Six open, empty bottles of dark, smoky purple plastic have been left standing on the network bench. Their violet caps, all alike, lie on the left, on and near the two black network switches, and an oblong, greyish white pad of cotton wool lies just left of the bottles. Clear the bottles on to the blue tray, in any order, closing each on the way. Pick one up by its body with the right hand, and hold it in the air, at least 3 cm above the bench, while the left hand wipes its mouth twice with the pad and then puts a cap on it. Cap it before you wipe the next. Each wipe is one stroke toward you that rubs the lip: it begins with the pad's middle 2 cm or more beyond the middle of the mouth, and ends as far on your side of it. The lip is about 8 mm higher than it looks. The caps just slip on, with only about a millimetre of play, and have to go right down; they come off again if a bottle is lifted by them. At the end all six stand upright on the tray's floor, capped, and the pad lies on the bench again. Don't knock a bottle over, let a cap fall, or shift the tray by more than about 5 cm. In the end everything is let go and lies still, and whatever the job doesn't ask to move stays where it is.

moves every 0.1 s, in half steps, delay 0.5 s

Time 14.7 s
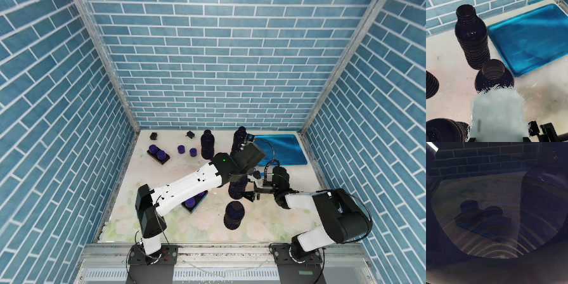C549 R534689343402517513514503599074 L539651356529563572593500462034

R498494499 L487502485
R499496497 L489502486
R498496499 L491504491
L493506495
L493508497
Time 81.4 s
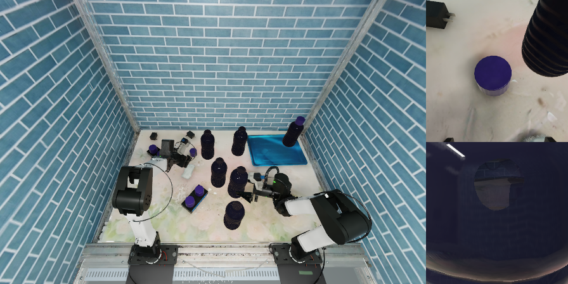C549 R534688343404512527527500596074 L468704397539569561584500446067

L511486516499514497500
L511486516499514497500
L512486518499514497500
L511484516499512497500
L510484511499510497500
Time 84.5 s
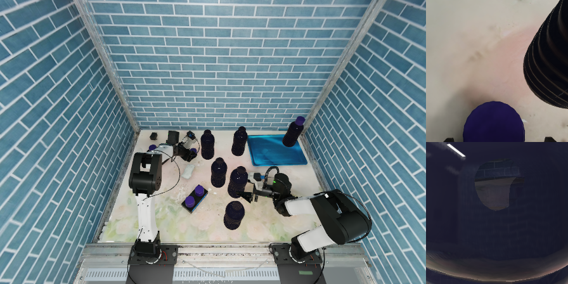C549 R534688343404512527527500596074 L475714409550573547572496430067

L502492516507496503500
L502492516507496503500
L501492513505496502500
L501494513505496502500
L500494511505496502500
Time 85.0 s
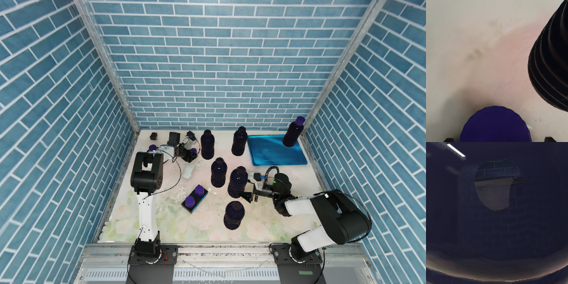C549 R534688343404512527527500596074 L475717410550573547572496430067

L499496508
L498498504
hold
hold
hold
L500502496
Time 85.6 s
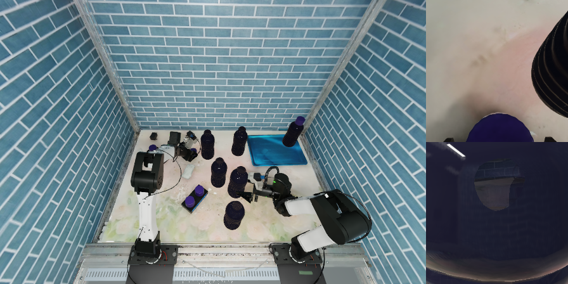C549 R534688343404512527527500596074 L476716412549572549573498431067

L500502496
L500502496
L500502496
L500502496
L500502496
L500502496
L500502496
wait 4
L500496500500500500460
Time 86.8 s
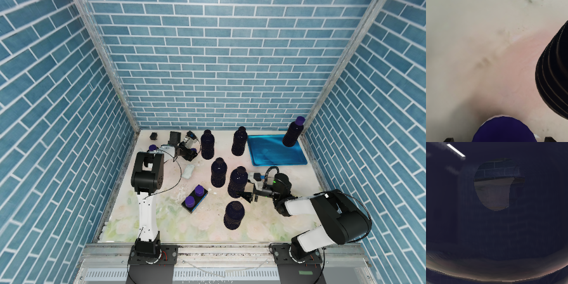C549 R534688343404512527527500596074 L476716412548572550573499432067

L502496501500500500460
L502496501500500500460
L500498500500500500460
L500496500500500500460
L500498500500500500460
L500474500
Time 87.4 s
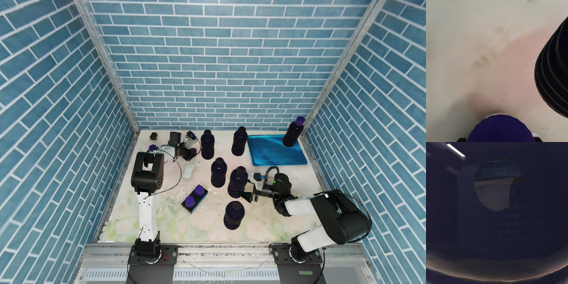C549 R534688343404512527527500596074 L476716412548572550573499432047

L500450500
L493416495
L488382492505500498490
L479352478511500494490
L474344460512500492490
L489352436510502491490
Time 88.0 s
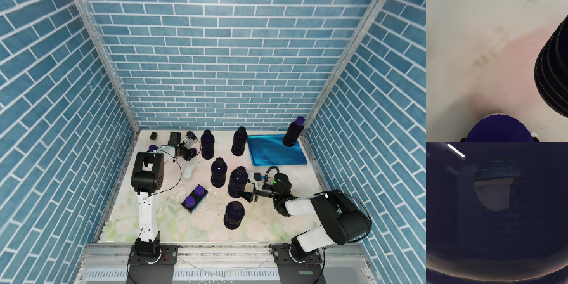C549 R534688343404512527527500596074 L476717411548573549573498432045

L509372416506504492490
L536396404500506491490
L555406400500508491490
L565410398500508489490
L561410396500506489490
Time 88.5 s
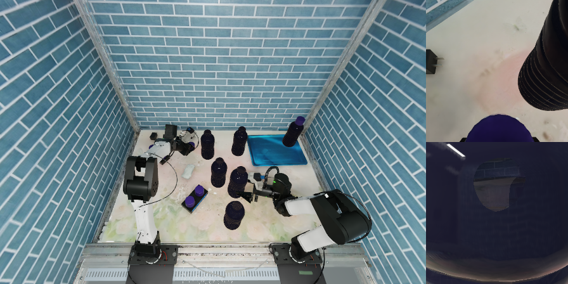C549 R534688343404512527527500596074 L473695408549569553574500432045

L555408400502504490490
L555412402502502490490
L554420403501500492490
L554428403501500492490
L544442417501498494490
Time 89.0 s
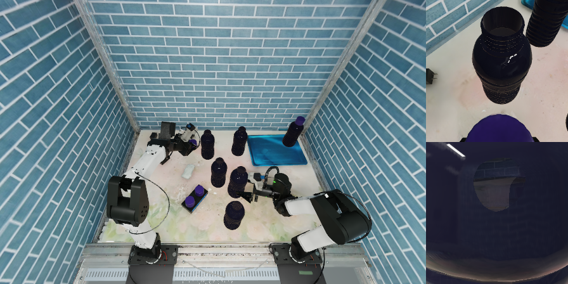C549 R534688343404512527527500596074 L481672390554564555571501429045

L533452430500496496490
L529462440500496496490
L529464445
L531462444500496496490
L533456445502496495490
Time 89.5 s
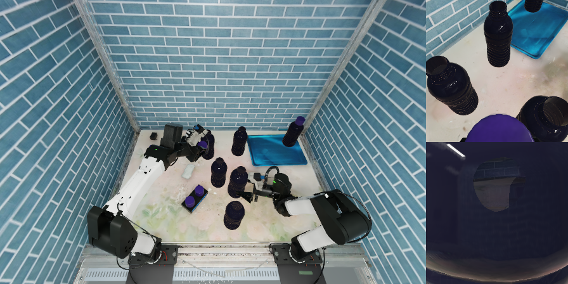C549 R534688343404512527527500596074 L495652370562556555566501425045

L537454446505496493490
L541454448507494494490
L543470458507492494490
L539482471506490496490
L532488486506488496490
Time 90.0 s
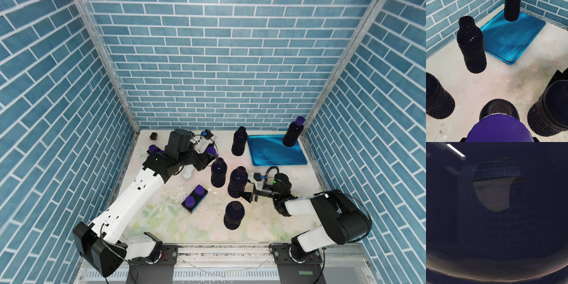C549 R534688343404512527527500596074 L505644355566554552563498422045

L519490502506488496490
L516494507506488496490
L517496510506490496490
L522500505506492496490
L524500506506492496490
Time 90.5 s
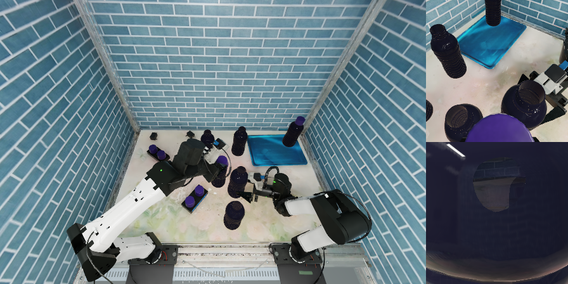C549 R534688343404512527527500596074 L515641342569553550560498420045

L520500509506492496490
L522498510506494496490
L521500512506494496490
L522502510503494497490
L517502512503494497490
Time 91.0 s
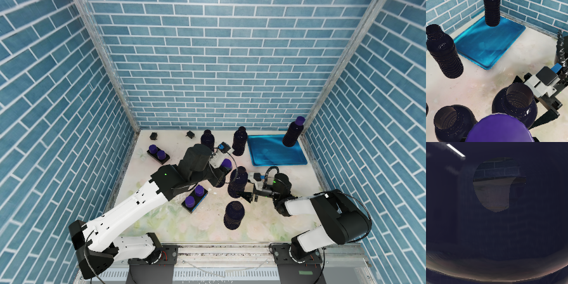C549 R534688343404512527527500596074 L519642340567552552562499422045

L511498514503494497490
L509494515506494496490
L509494515506496496490
L509494515506496496490
L507494514505496498490
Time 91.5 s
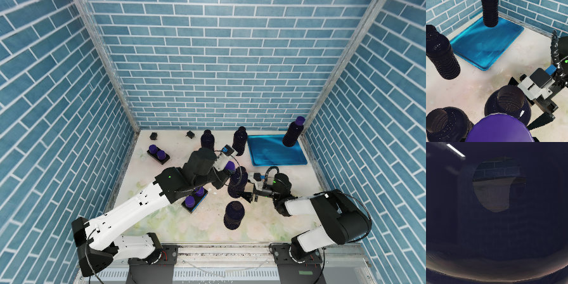C549 R534688343404512527527500596074 L521643338567552553562499422045

L508496512
L505498509
L503496503
L502496501
hold
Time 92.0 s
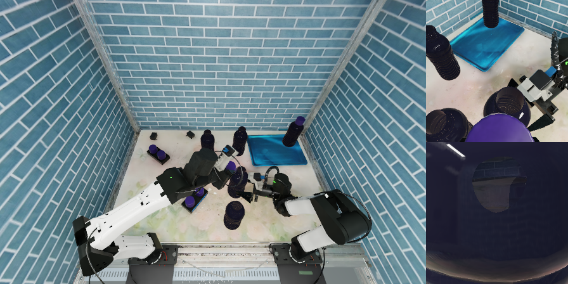C549 R534688343404512527527500596074 L522642338567551554563499422045

hold
hold
hold
L516510503
L532522506
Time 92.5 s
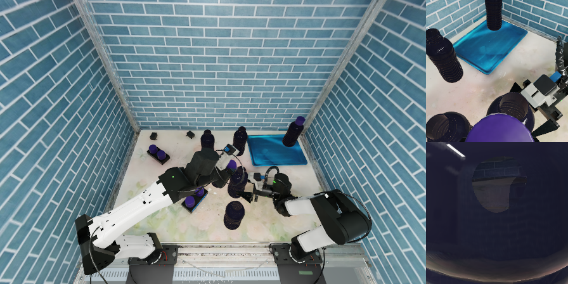C549 R534688343404512527527500596074 L523642340566550556564500423045

L542530508
L541532512
L528528510
L522522510
L515516506
L513514506
L511514505
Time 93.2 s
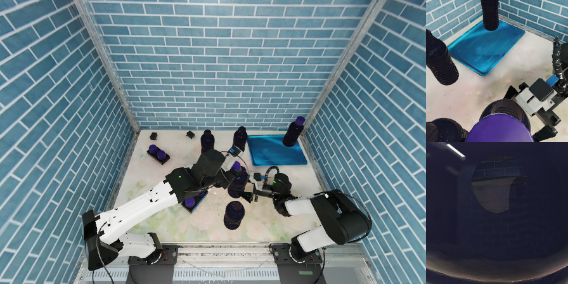C549 R534688343404512527527500596074 L528645340567551555563500423045

L511514505
L510512507
L512512508
L511510509
L511508509
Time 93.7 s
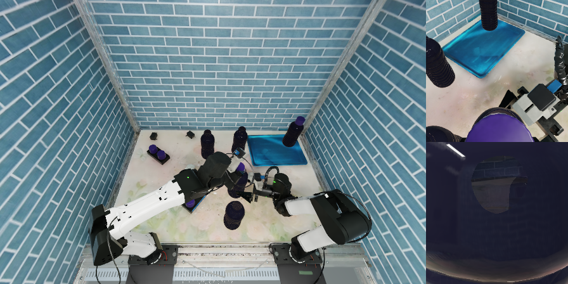C549 R534688343404512527527500596074 L532649341567550555564500423045

L509508509
L508506506
L508502506494500504490
R498496499 L508502506490500509490
R498496499 L508504506488502512490
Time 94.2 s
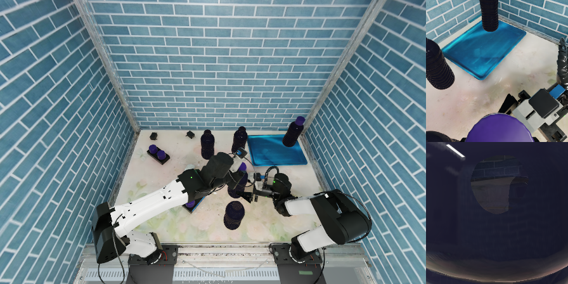C549 R534688343405513527527501596074 L534650343566549556564500423045

R497496497 L505504502485502513490
R497496497 L504504502485502513490
R497496497 L504506500483502514490
R497496497 L503506497483502514490
R497496497 L503506497483504514490
